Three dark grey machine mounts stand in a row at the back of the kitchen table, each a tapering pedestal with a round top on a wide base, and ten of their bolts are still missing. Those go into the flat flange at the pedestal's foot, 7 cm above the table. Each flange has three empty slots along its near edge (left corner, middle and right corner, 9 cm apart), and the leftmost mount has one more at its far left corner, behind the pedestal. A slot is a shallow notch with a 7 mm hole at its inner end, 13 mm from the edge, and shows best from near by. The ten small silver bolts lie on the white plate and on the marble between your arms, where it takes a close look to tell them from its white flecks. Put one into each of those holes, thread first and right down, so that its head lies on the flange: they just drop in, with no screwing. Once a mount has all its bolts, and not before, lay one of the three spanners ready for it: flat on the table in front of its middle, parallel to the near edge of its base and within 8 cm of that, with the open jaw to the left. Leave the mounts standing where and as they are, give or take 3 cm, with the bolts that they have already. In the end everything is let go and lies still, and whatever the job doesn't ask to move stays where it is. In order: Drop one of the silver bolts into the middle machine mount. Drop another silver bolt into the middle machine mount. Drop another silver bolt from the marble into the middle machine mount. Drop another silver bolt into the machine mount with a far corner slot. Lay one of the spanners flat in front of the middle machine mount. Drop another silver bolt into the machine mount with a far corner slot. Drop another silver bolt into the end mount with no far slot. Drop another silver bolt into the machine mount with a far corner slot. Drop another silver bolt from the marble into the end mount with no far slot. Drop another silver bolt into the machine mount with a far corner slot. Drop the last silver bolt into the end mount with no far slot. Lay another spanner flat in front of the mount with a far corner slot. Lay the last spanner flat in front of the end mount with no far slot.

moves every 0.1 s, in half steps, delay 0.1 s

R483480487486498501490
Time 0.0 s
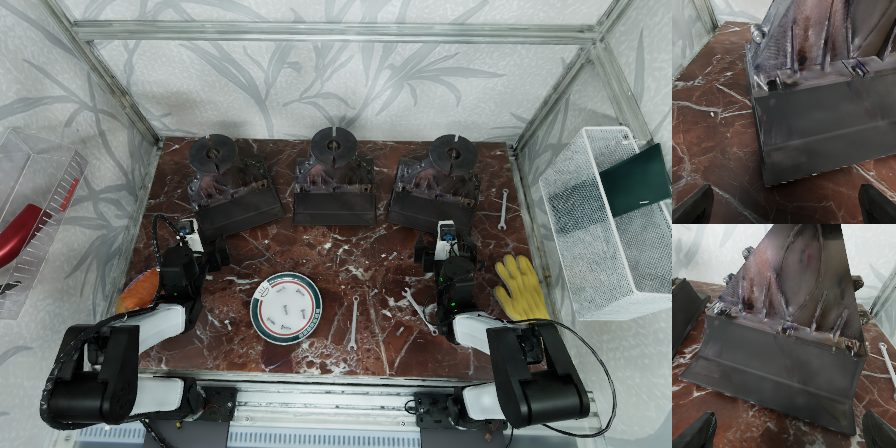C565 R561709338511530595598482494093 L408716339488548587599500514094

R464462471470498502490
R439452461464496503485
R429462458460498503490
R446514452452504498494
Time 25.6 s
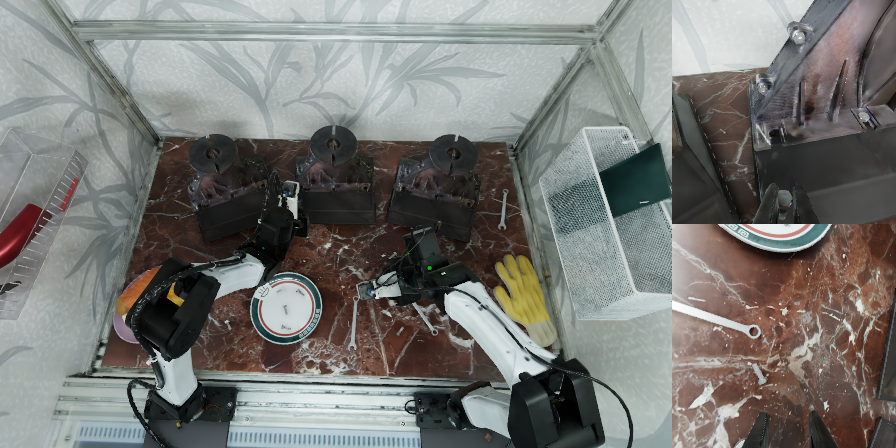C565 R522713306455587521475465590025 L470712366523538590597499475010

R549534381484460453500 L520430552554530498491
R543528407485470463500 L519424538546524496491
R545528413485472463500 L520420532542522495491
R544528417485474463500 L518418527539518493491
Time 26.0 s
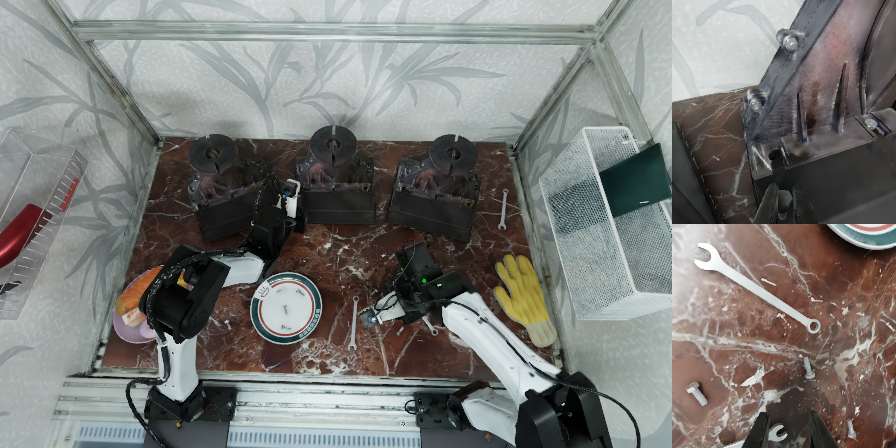C565 R525716296467593513456472585025 L470714370531529591594504466010

R540524421485474465500 L516426527537516493491
R540524425485476465500 L510436527531510494491
R539520433486478467500 L508440525527508494491
R539520435486478467500 L508436523525508492491
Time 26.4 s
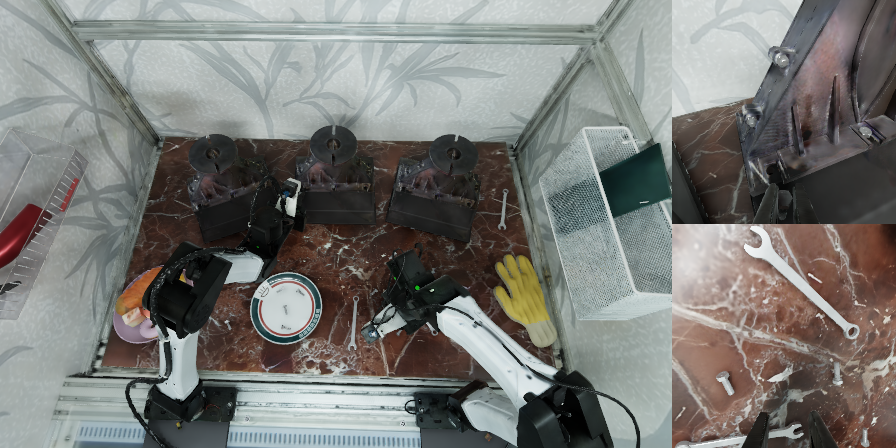C565 R527719291477597509443479580025 L470714371534524591593506463010

R539520439484480469500 L506436523525506492491
R536518445484486475500 L506438523523506492491
R536522449484484473500 L506440521523506494491
R536524449484482471500 L506440521523506494491
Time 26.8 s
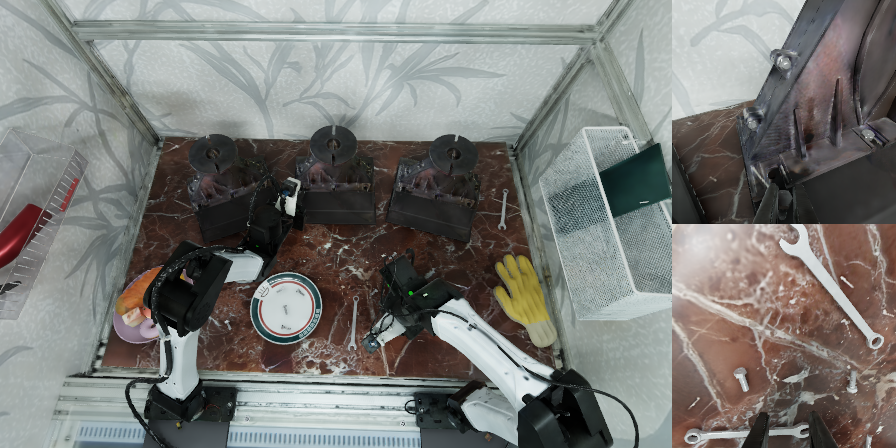C565 R528720288485599508436484575025 L470713372535523591593506463010

R534526448482478467500 L504442522523506494491
R534522450482480467500 L504444522523506494491
R533516456484486473500 L504442520523504492491
R533504462487492481500 L504442520521504494491
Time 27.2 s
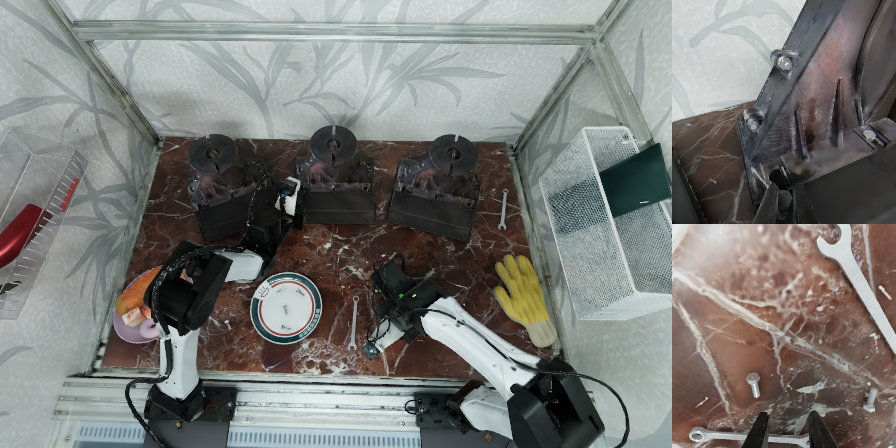C565 R529724285494600503429493570025 L470713372536523591592506462010

R529498468489494485500 L505442518521504494491
R527498468489496487500 L505442518521504494491
R527498468489496487500 L505442518521504494491
R527498466489496487500 L505444518521504494491
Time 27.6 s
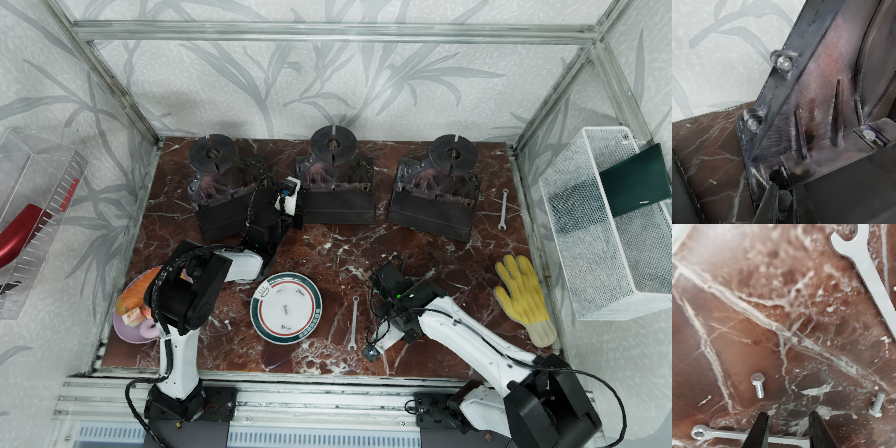C565 R529724285496600504428494569025 L470713373536522591592506461010

R525498468489496489500 L505450514519502493491
R520496473491498491500 L506472504510502495491
R514496479494498494500 L504488498
R509496487 L502502496
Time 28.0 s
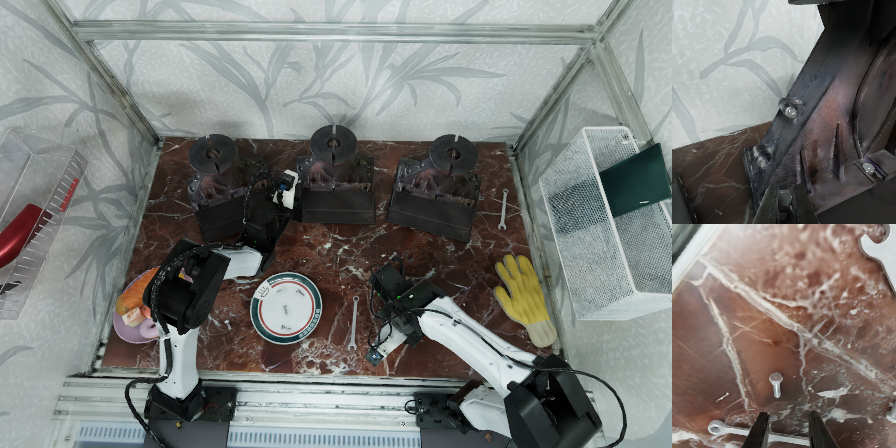C565 R532724282500600500427500568025 L471705376538512592592507461010

R505498492 L502508496
R502502498 L502508496
L500508496
L500508496
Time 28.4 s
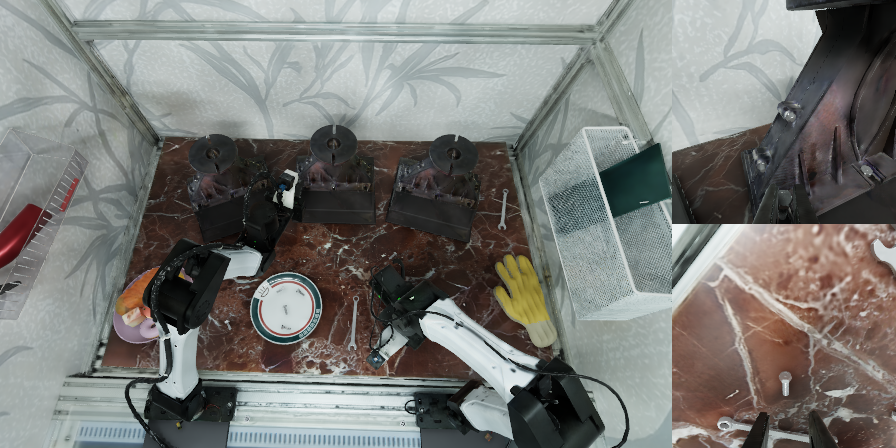C565 R532723281501600499426501568025 L471705376538512592592507461010

L500508496
L500508496
L500508496
L500508498
L498508498
L498506498
L498504498
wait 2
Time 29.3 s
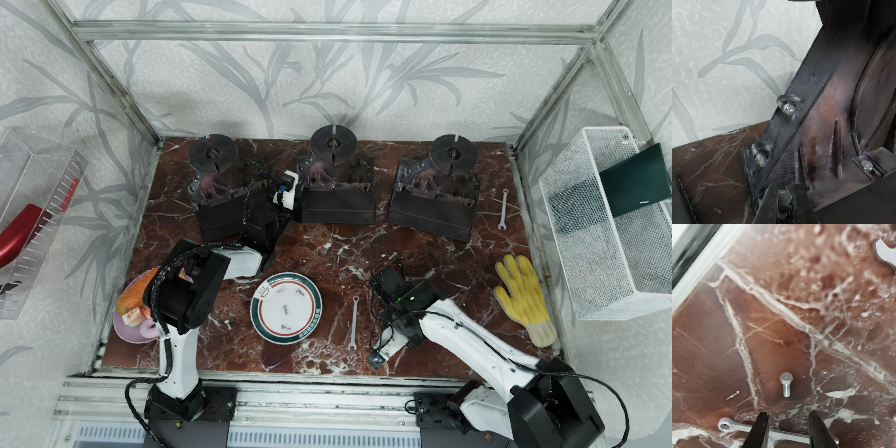C565 R532723281501600499426501568025 L470707375538514592592507461010

hold
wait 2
R499516492498498500500 L500496506497498490491
R497530488498494500500 L497498512493498481491
R495536486498492500500 L499498516492496475491
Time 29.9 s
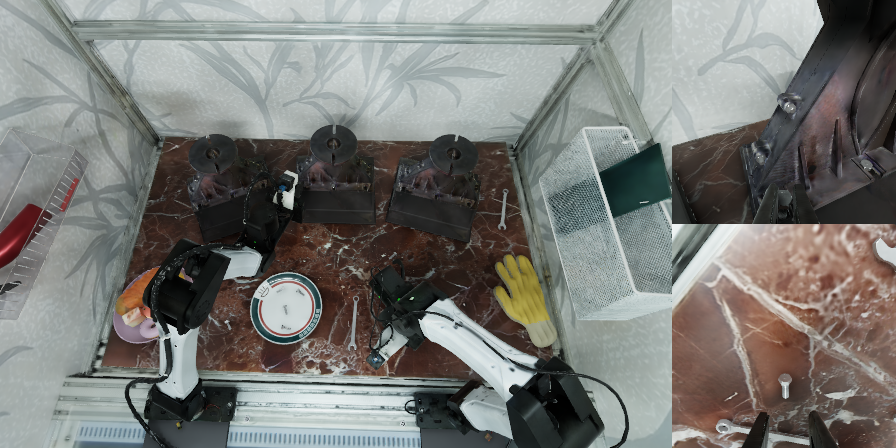C565 R533725281501600499426502567025 L470707375538514592592503461010

R491526491500492502500 L501496516494498479491
R488520501504494504500 L499502516495498486491
R488518503504496504500 L497512514497500492491
R490518503 L495520514
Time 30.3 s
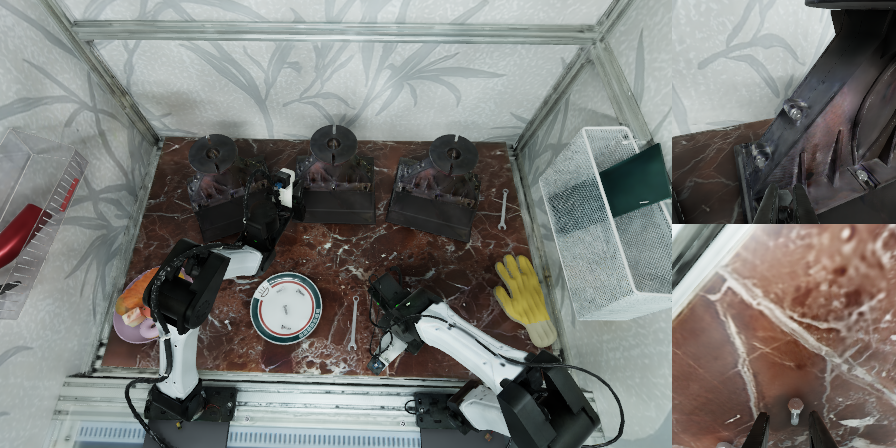C565 R532730279501600498425502566025 L471706376538514592593494463010

R492514501 L495518514
R492512503 L497514514
R494514502 L499508512
R494518500 L499508512506500498491
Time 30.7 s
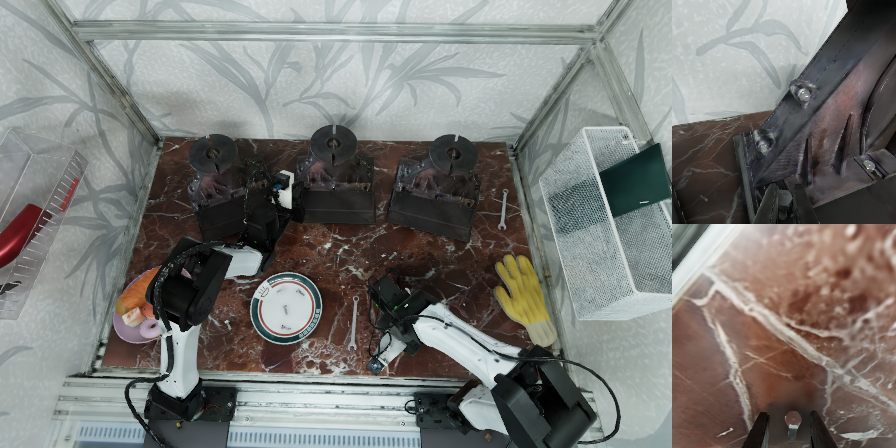C565 R532732279501600499425502566025 L470710376538516591593493463010

R496512500 L499506512
R494506502 L499506512
R494502502 L499506510
R494502502 L499506510
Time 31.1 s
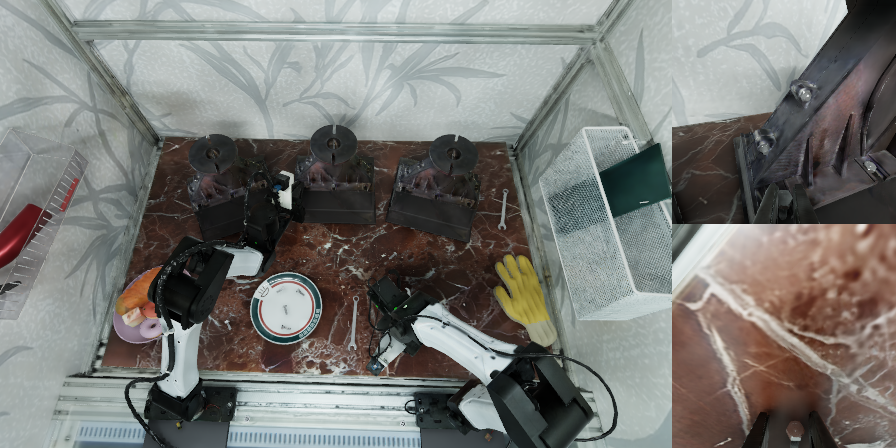C565 R532733279501600498425502566025 L470710376538514592593493463010

R494502502 L499506510
R494502502 L499506510
R494502502 L499506510
R494502502 L500506506
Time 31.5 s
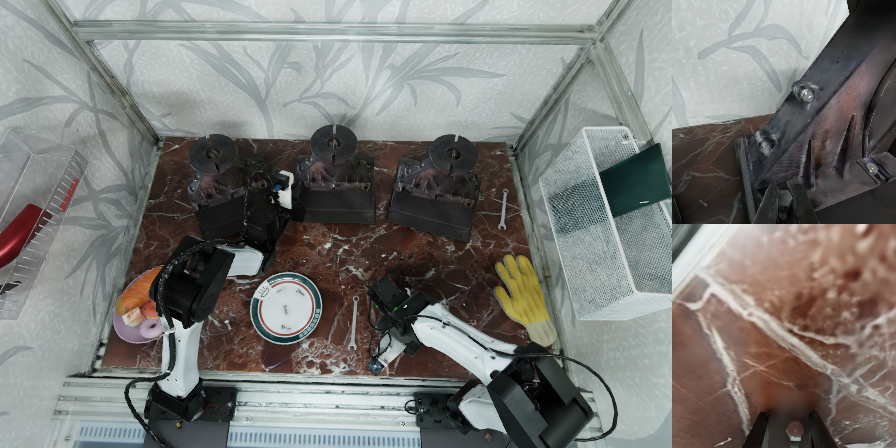C565 R532733279501600498425502566025 L470710377537512592593493463010

R494502502 L502506500
R494502502 L500506498
R494502502 L500506498
R494502502 L500506498
R494502502 L500506498
R494502502 L500506498
R494502502 L500506498
R494502502 L500506498
R494502502 L500506498
R494502502 L500506498
R496502502502498502488 L498508500
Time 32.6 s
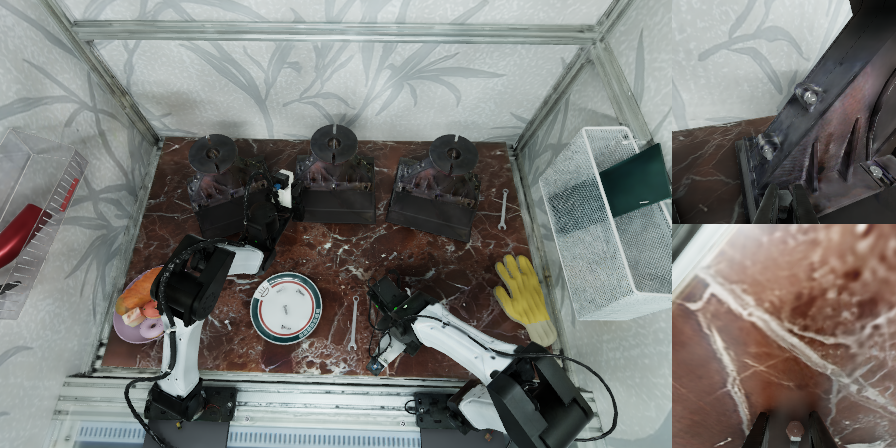C565 R532733279501600498425502566025 L470710378538512592593493463010

R500500500502498502488 L494510502
R500500498500498502479 L492510503
R504500494498498500486 L490510503
R505500492498498500491 L490510503
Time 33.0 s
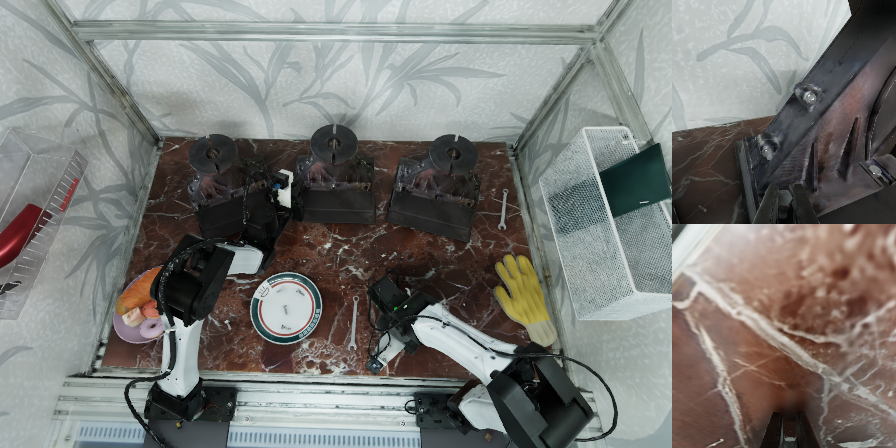C565 R532733280500600500424500565010 L470710378539512591592493462010

R505500492498500500491 L490512503
R505500492498500500491 L492512505
R505500492 L495512508
R505500492 L497514510
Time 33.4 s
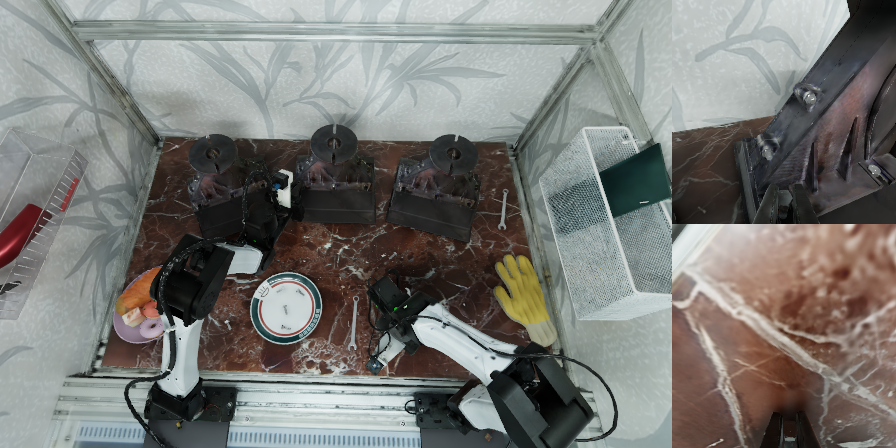C565 R532733280500600500424500565010 L470710378539512591592493461010

R505500492 L497514510
R505500492 L497514510
R504500494 L497516508
R502500494 L498504506
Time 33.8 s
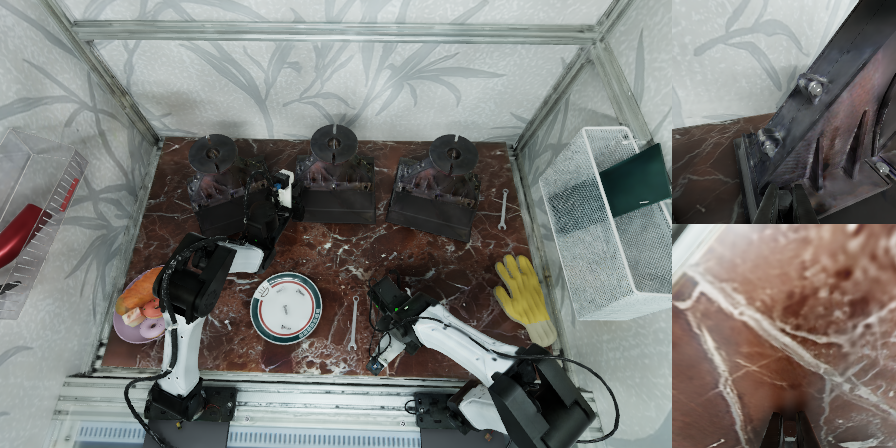C565 R532733280500600501424499565010 L470712379539513591592494462010

R502500494 L498504504
R502500494 L498504504
R502500494 L498504504
R502500494 L498504504
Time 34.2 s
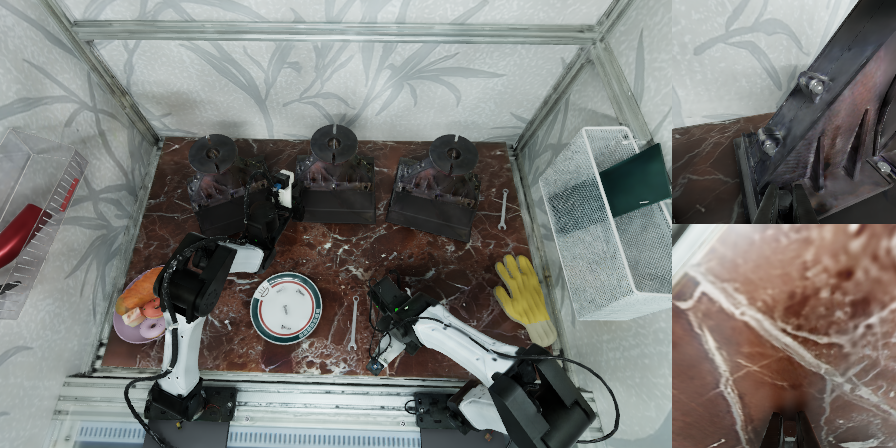C565 R532733280500600500424500565010 L470712379539513591592494462010

R502500496 L498504504
R502500496 L498504502
L500504502
L500504500
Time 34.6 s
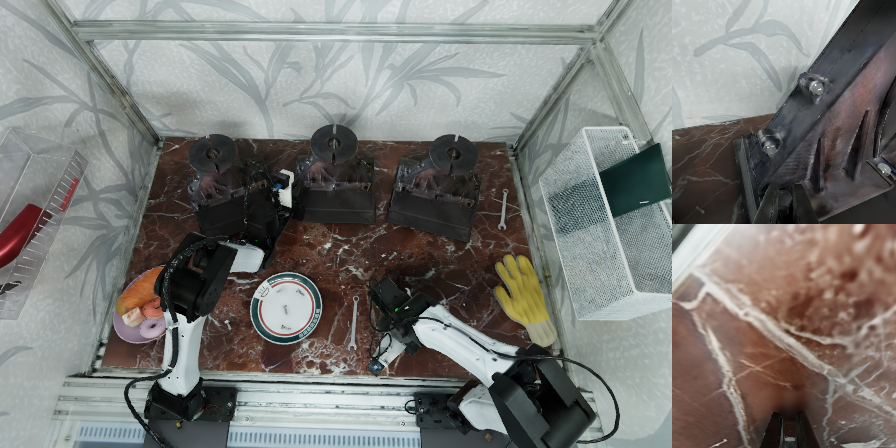C565 R532733279500600500424500565010 L470712379539512591592494462010

L500504500
L500504500
L500504500
L500504500
L500504500
L500504500
R498480500 L498502500498498500514
R498460500 L498500500498500500509
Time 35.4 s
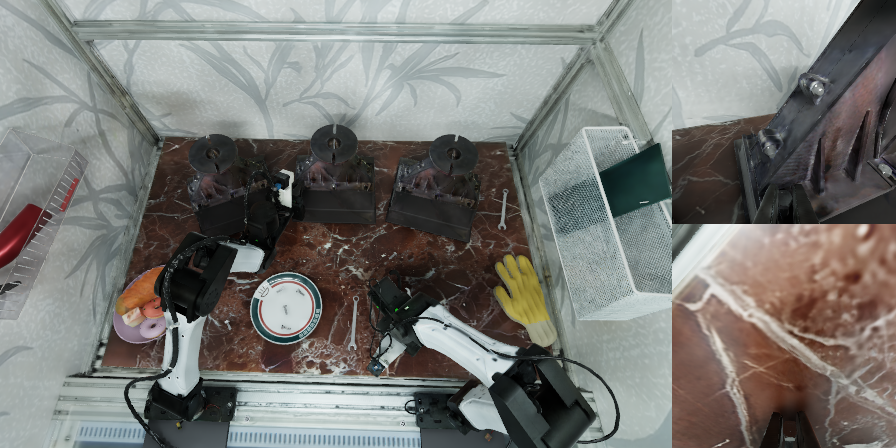C565 R532733278501600498424502565010 L470712379539512591592494462011

R495452508503510512491 L498496498498500500507
R484446525512522527491 L492492497
R477446538517532537491 L489482485
R473448544517536539491 L484472475
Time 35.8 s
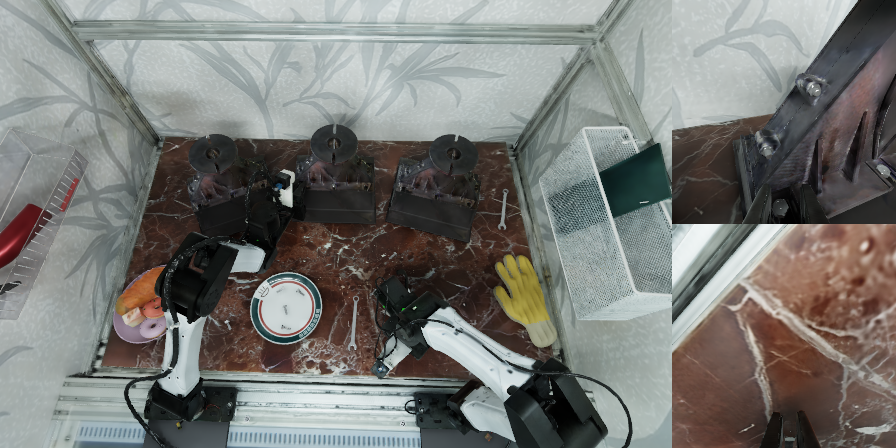C565 R534727277494600498429498571010 L470712379538512591592494462019

R470450550515538541491 L481472462482494501500
R470452556515538541491 L479468454470490502500
R465448570517538543491 L480464444460486501500
R457444585521538546491 L481460436458484499500
